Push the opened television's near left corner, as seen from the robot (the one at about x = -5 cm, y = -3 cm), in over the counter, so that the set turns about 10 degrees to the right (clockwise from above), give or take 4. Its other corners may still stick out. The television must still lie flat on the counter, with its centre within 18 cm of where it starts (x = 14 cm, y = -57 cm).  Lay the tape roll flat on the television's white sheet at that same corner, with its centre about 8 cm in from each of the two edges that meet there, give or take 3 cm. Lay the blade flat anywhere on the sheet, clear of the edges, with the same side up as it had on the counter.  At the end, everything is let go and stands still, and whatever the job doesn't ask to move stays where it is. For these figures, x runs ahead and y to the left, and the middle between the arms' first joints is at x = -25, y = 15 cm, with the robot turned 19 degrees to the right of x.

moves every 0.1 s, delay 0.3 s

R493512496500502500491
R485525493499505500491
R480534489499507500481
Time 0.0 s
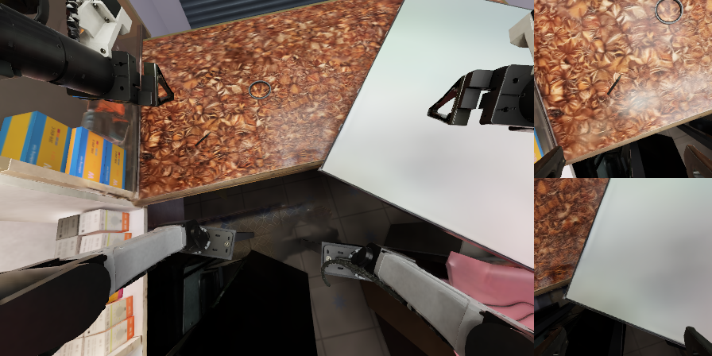C572 R574567297504589546599502487093 L434567315505588547599502487093

R478531491501509499485
R482530494503511499492
R489521499504510499500
R490522499503511499485
R488524499503512499485
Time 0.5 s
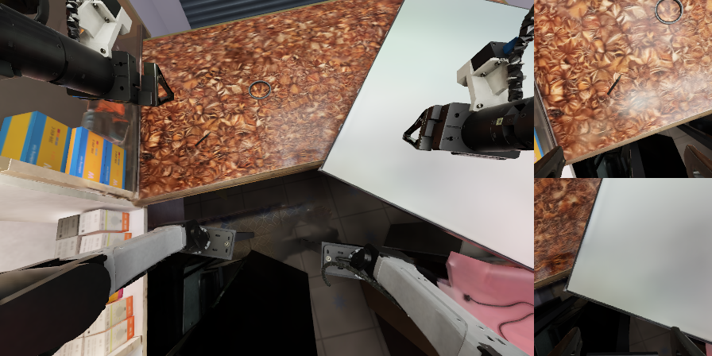C572 R566579292504591541599502484071 L434567315505588547599502487093

R482531496502512499492
R488523497503511500500
R489522498504512499486
R488524498504512499486
R483531494503512499492
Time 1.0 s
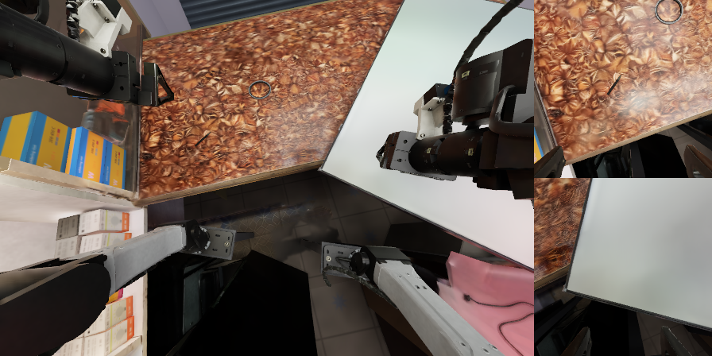C572 R558592288508592538597501476056 L434567315505588547599502487093

R488524496502511500500
R489523497503512500485
R487525498504512499485
R482532494503512499492
R488525496503511499500
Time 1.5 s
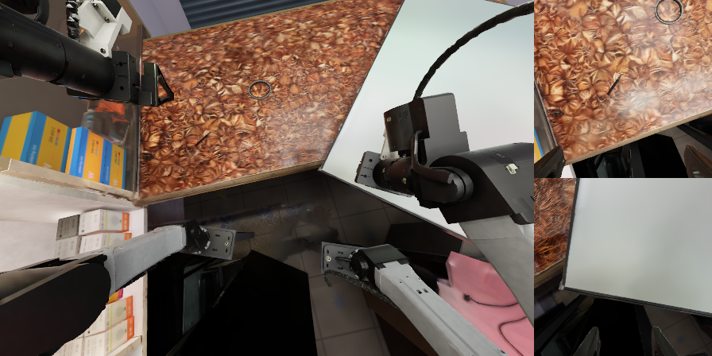C572 R551604284512593536595500468039 L434567315505588547599502487093

R489524498503513500485
R487527498503513500485
R482534494502512499492
R487527495502511499500
R489527498503513499487
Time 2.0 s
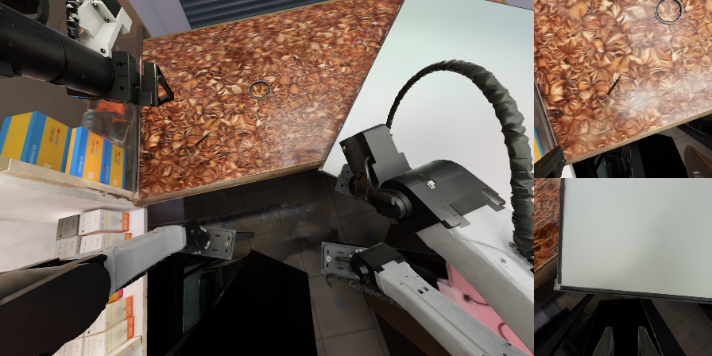C572 R544615281515593534591500459017 L434567315505588547599502487093

R489530501503514500487
R490528500502512499500
R497524508503509499500
R503518518505506500500
R509512526506504499500
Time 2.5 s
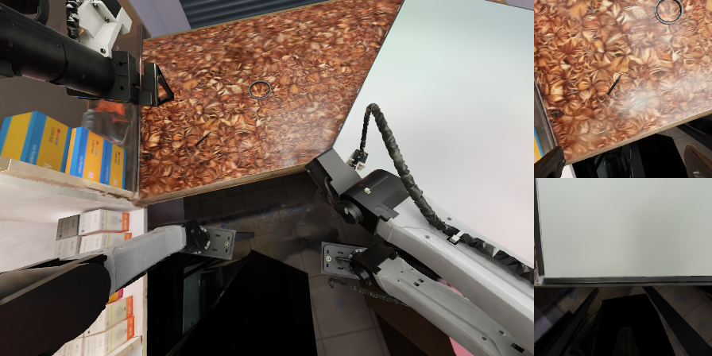C572 R537629278519594530587498451000 L434567315505588547599502487093

R512507530507503498500
R509498532509501498500
R506492532511501497500
R504487532513501496500
R504484534514501496500
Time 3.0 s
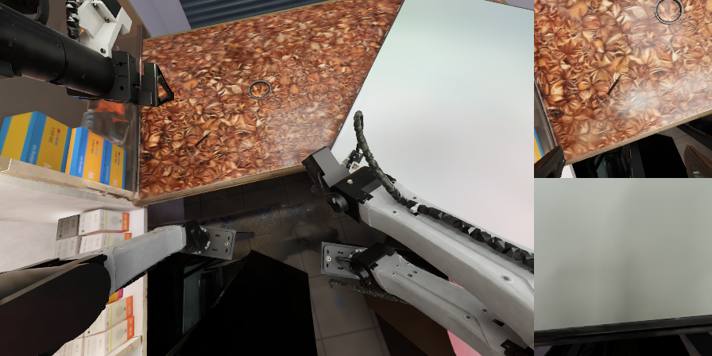C572 R538635284520593531582502443000 L434567315505588547599502487093

R504481541517503497500
R504478549520504497500
R504477555520506497500
R505474561521507497500
R506473566522508497500
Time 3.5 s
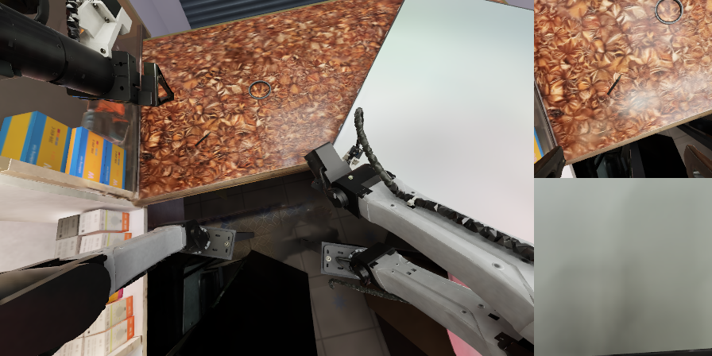C572 R538636287520592533583502445000 L434567315505588547599502487093

R507472567522509497500
R508472568522509496500
R509473568522510496500
R511473569522510496500
R512473570521510495500
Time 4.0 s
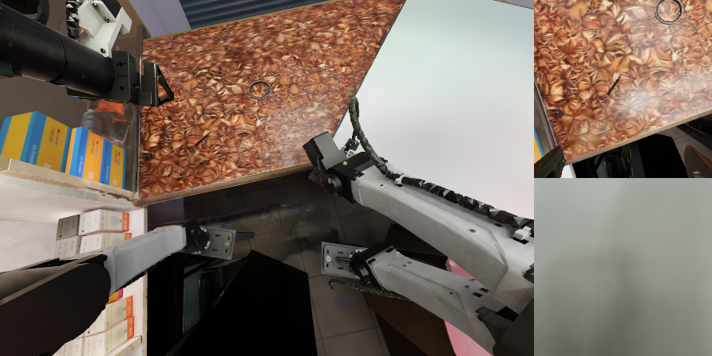C572 R537637293519593532583502444000 L434567315505588547599502487093

R513473571521511495500
R515473571521511495500
R517473569521511494500
R518473568521511494500
R519474568520511494500
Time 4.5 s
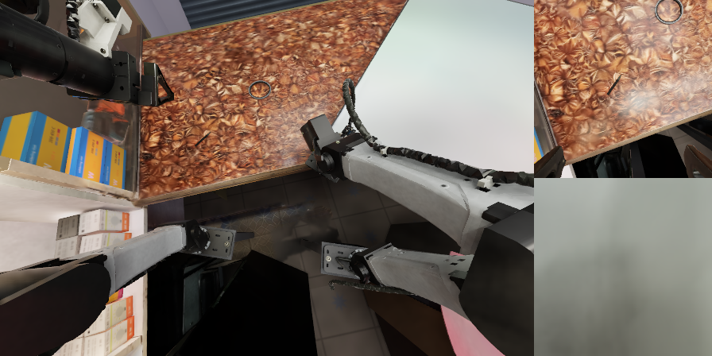C572 R536637304520593532581503441000 L434567315505588547599502487093

R520474569520512493500
R521473569520512493500
R523474568519512492500
R524474567519512492500
R525475565519512492500
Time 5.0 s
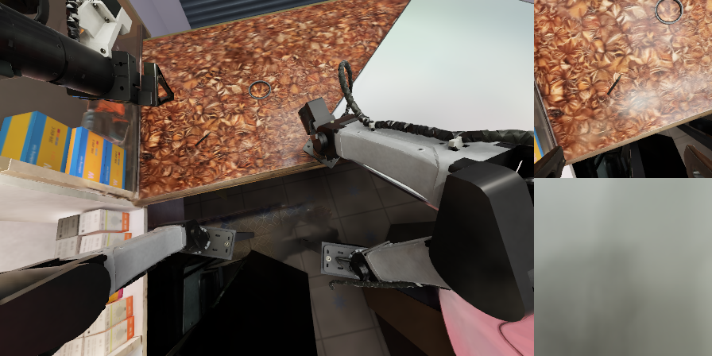C572 R534637314520593532579504438000 L434567315505588547599502487093

R527475557519512492500
R528476553518512492500
R528476550517512492500
R529477550517512492500
R529477550518512492500
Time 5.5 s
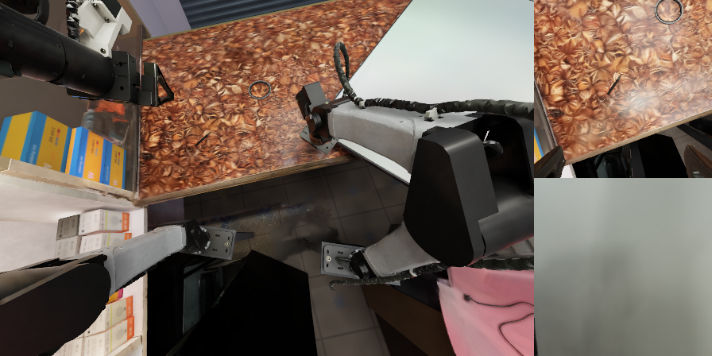C572 R533636325521592532577505436000 L434567315505588547599502487093

R530478546518512492500
R530478546518512492500
R530478547518512492500
R530478546518512492500
R531478546518512492500
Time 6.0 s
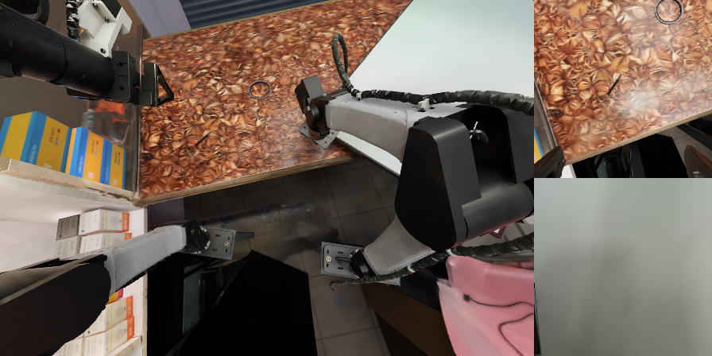C572 R533636328521592532576504435000 L434567315505588547599502487093

R531479544518512492500
R531479543518512492500
R531479542518512492500
R531479540518511492500
R531479540518511492500
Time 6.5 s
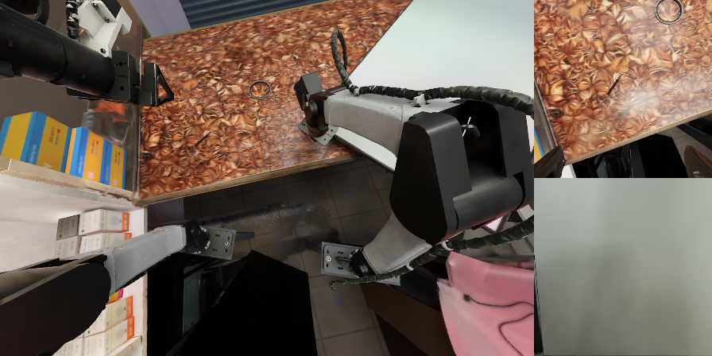C572 R532636331522592531576504435000 L434567315505588547599502487093

R531479540518511492500
R531479540518511492500
R531479540518511492500
R531479540518511492500
R523480529517509492500 L507508508500501500500
R514480519517507491500 L514516516501502499500
R508478506516505491500 L519524524501503499490
R502476494515503491500 L522526530502503499490
R495475482512500493500 L521525534504502499494
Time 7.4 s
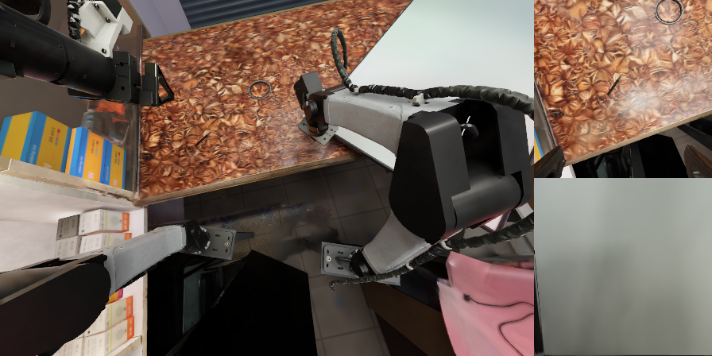C572 R532636331522592532575504434000 L435568316505588547599502486093

R500470475508497495500 L522525536505502499493
R508469471505495496500 L521524536505502499494
R519467471502495496500 L522523537505502499500
R518475479501496495500 L515514528505501500500
R520478478499496495500 L515515527505501499493
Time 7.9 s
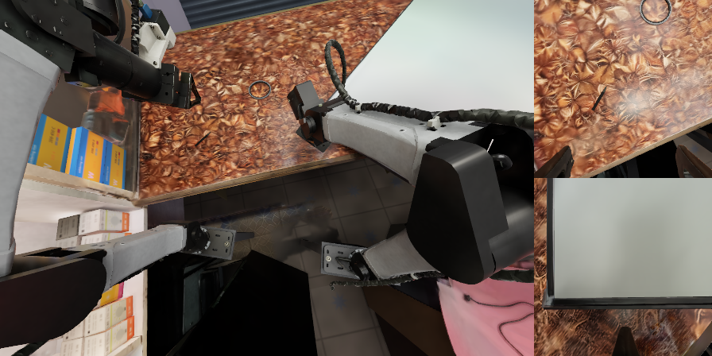C572 R531630325527587542577508436000 L444580324510589545598500479079

R523481473497495494500 L517517528505501499493
R528477466496493494500 L521523532504502499500
R522480474497494495500 L517520525
R520479474496493496518 L517519525503501499494
R520483471494493496518 L518518527504502499494
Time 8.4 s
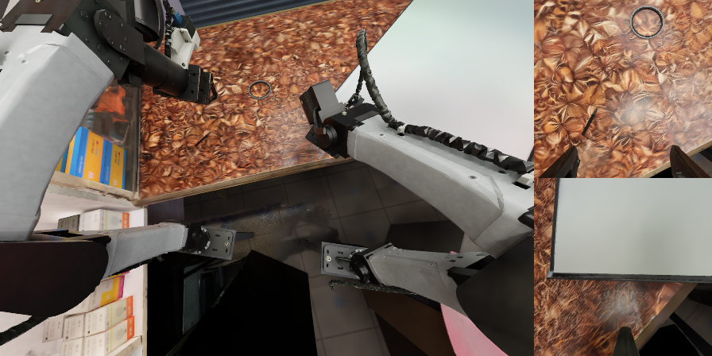C572 R537619317525585546580509440000 L452588334513587548597500475071

R524482464493492495513 L522523531504503499500
R519485471495493496500 L517520524
R518485471495493496518 L517521524502502499493
R520486469494492496518 L519519526504502499493
R524483464493492496510 L523523531504503499500
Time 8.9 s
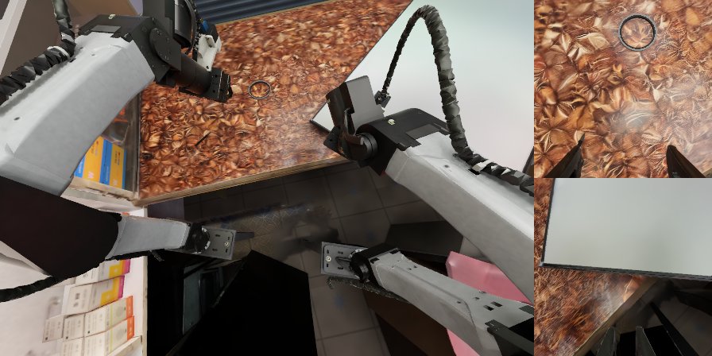C572 R544609308524584548583508445018 L459597343516586549595499470066

R518486471495493497500 L518519524503502499500
R516488472494492497515 L518518525503502499494
R515489473494492497515 L520516528504502499494
R518485471494492497509 L525521533504503498500
R512486478496493497500 L520513527504502499500
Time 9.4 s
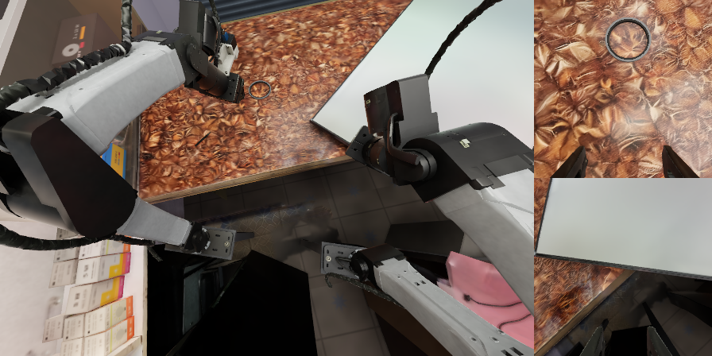C572 R552601298522584549587506450039 L465607351518586548594499466058

R508487483497493498507 L519511528505502498493
R506489487497494498506 L521509531506502498493
R507488488497495498500 L526514537507503498500
R505489491499496499500 L521512528505503498500
R503490493500496499500 L521514526504503498494
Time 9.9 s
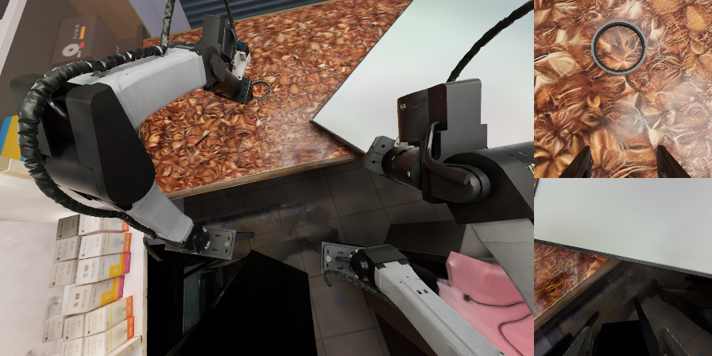C572 R557597290521586546590502456055 L472616359520585548593499463049

R503492494500496499500 L520510527505503498494
R503492495500497499500 L523510531505503497500
R503492496 L522511525504504498500
R502492497 L519510520503504498500
R501492498 L516506517503503498500
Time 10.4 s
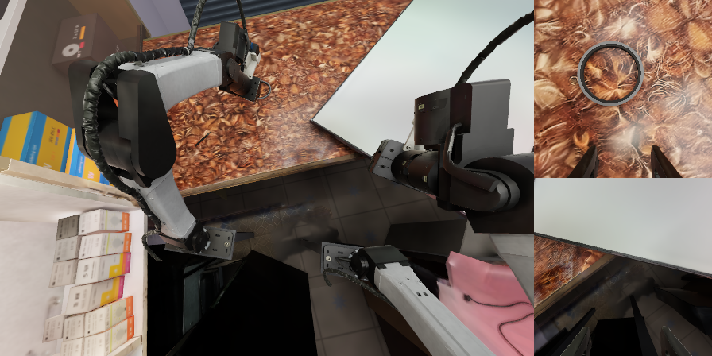C572 R559595287520587546591501458056 L478624368522584550592500460042

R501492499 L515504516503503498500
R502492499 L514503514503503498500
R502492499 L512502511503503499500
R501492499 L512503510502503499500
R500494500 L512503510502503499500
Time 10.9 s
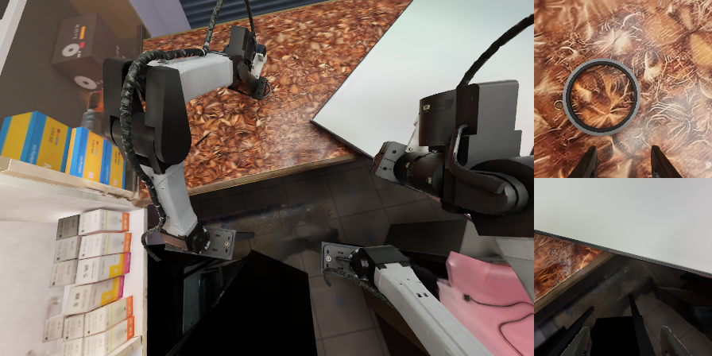C572 R559595287520587545591500459056 L482629374524583551591499459042

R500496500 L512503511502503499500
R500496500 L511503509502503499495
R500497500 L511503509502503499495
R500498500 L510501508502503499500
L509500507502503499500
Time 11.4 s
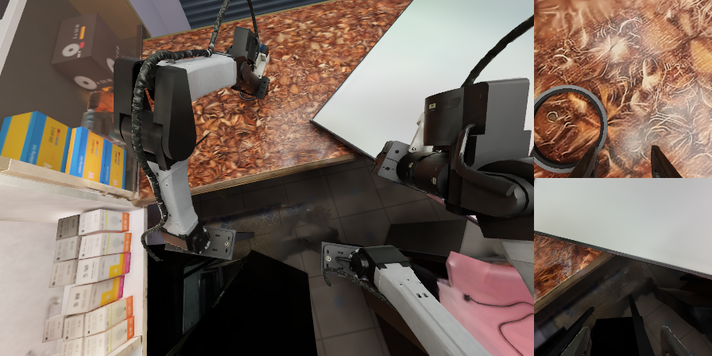C572 R559594286520587546591500459056 L484630376524582552591500458041

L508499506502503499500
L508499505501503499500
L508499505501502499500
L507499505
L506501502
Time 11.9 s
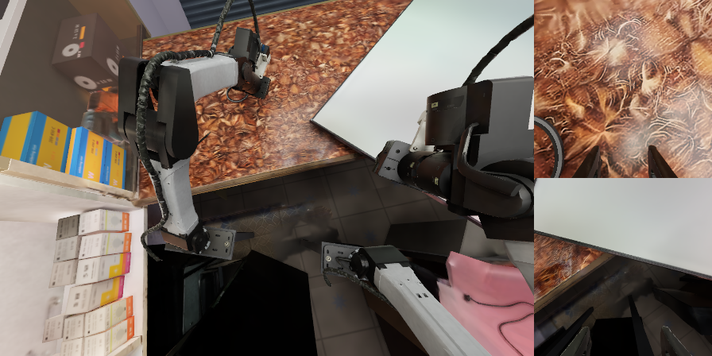C572 R559593286520586546592500460056 L485631377525582552590500457038

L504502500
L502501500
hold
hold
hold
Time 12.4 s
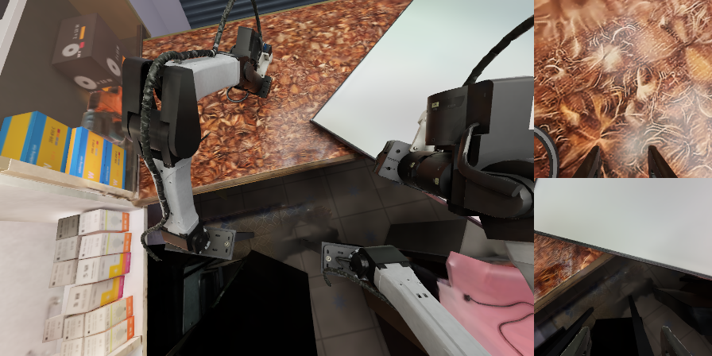C572 R559593286520586546592500460056 L487631378526581552590499456038

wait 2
L489500500
L478501500
L466501499
L456502498
L451500498
L454494499
L472495503504501499500
L487499506504502499500
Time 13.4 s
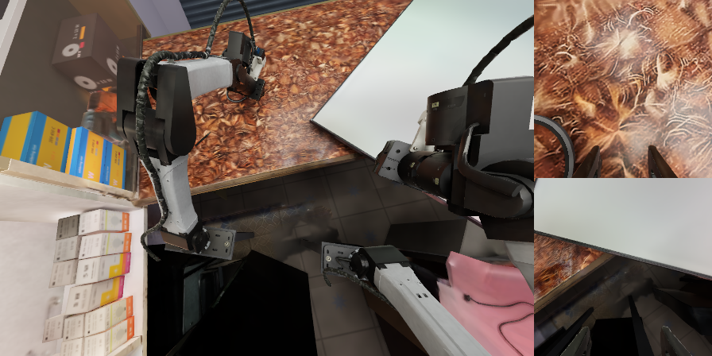C572 R559593286520586546592500460056 L479635378526583550590499455038

L497503506504502499500
L499509504502501499500
L499516501
L498522498
L498518496
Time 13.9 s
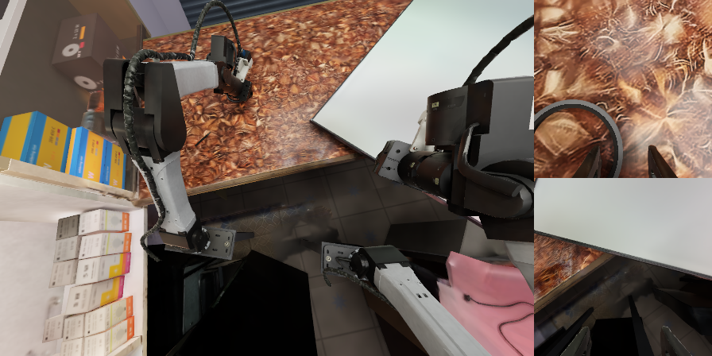C572 R559593286520586546592500460056 L470636380526581552590499456038

L497513495
L497510494499500500468
L496510493498500500468
L497510492498500500484
L496510492
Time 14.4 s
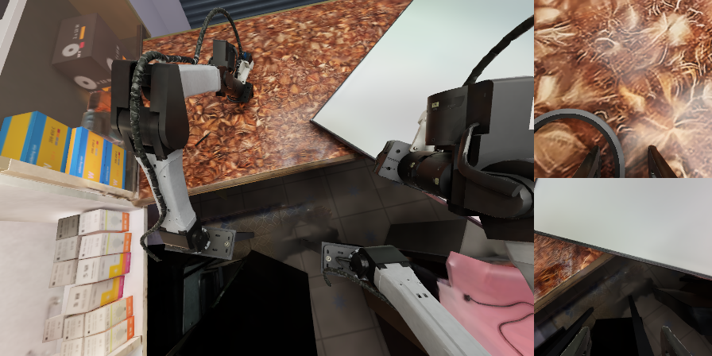C572 R559593286520586546592500460056 L470639382527580554589500455030

L497510492497500500500
L497510490496500501500
L497500490495500501500
L497491490495500501500
L497481490495500501500
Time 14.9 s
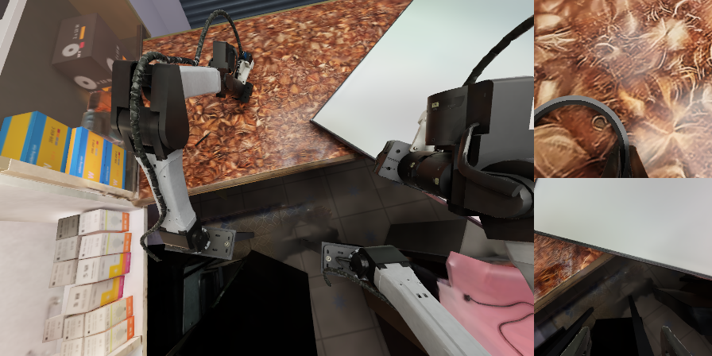C572 R559593286520586546592500460056 L470639383528578555589500455008

L497469491496500501500
L497465493497500500500
L498460498
L499459502
L500458506504499499500
L500460507506499499500
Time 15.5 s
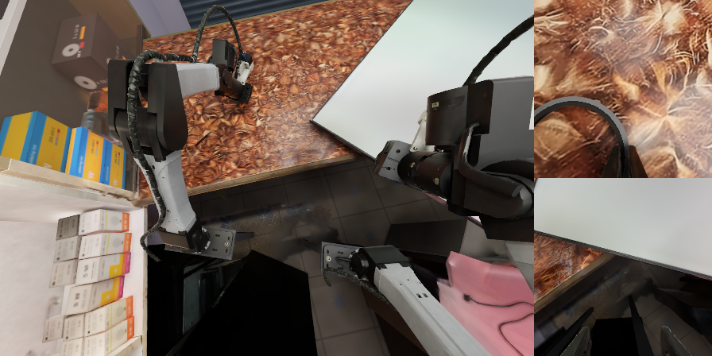C572 R559593286520586546592500460056 L470639379527583549589498454008

L500462509506499499500
L500464508506499499500
L500466508506499499500
L500466509507499499500
L500466510507499499500
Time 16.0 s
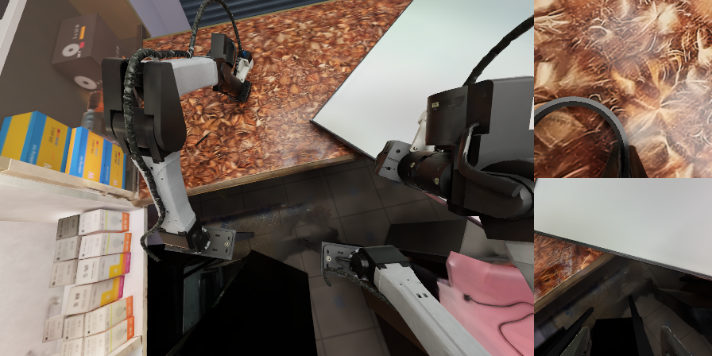C572 R559593286520586546592500460056 L470636378527584547589497454008

L500466510507499499500
L500469509507499499500
L500478507505499499500
L499492503
L499503501
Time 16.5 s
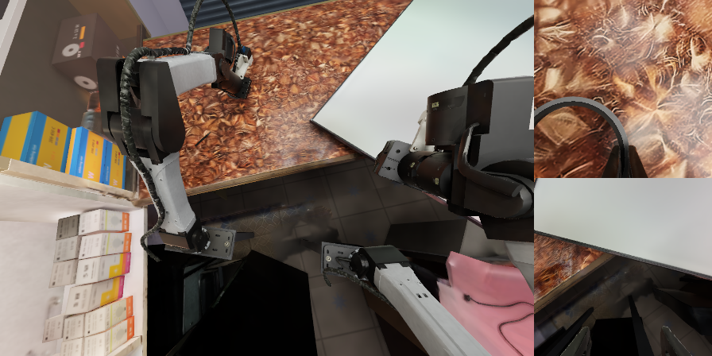C572 R559593286520586546592500460056 L470631379527583549589498454008

L498508499
L498508499
L498508499
L499508499
L498507499
L499507499
L499507499
L499507499
L499507499
L499507499
L499505499
L499503499
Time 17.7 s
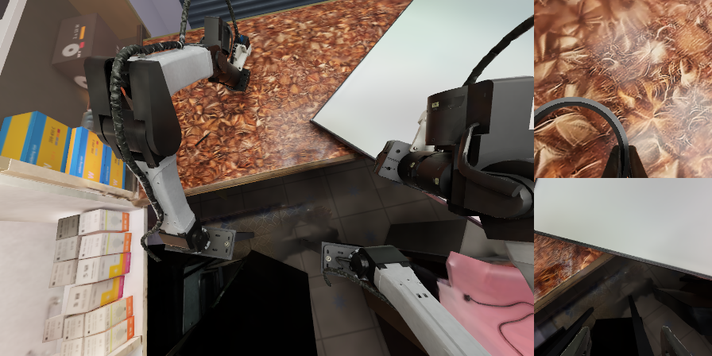C572 R559593286520586546592500460056 L470626380527580553589499455008

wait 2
L507500498500501500500
L529498496500504500500
L561494491500509500500
L597490482500514500500
L629483469500518500500
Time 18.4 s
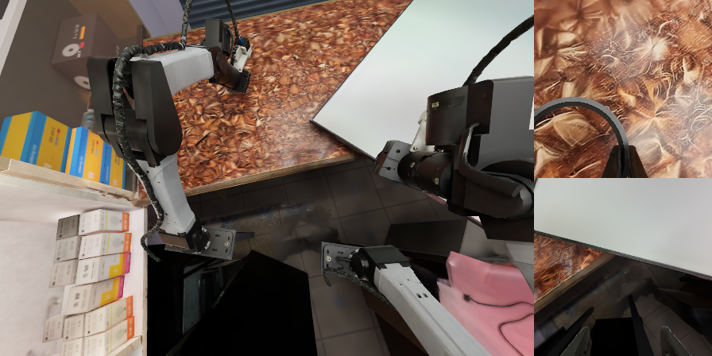C572 R559593286520586546592500460056 L470627380527581552589499455008

L596484474500513499500
L596484464500512500500
L598486451499512500500
L613485435499514501500
L588488444499512500500
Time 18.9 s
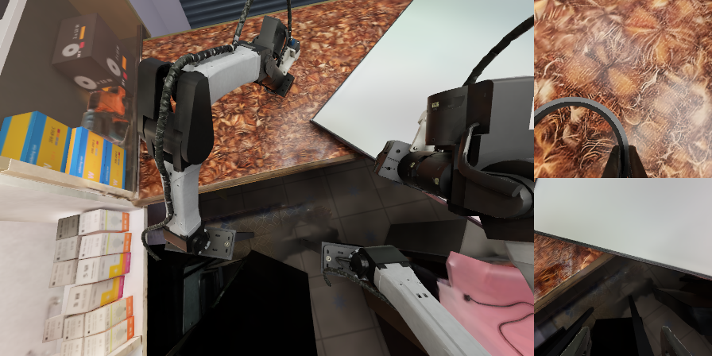C572 R559593286520586546592500460056 L509624371538581545578499437008

L583488436499512500500
L566490439499510501500
L557489447500507501500
L545490455501506500500
L527493470500504500500
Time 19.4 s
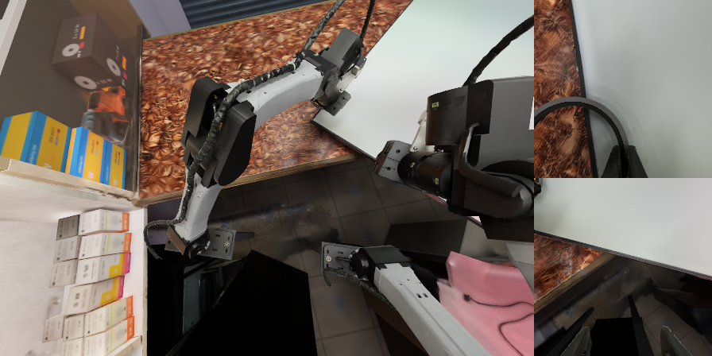C572 R559593286520586546592500460056 L546620348546581537564499423008

L509496489
L500496503
L499495505
L501494503
L502494502
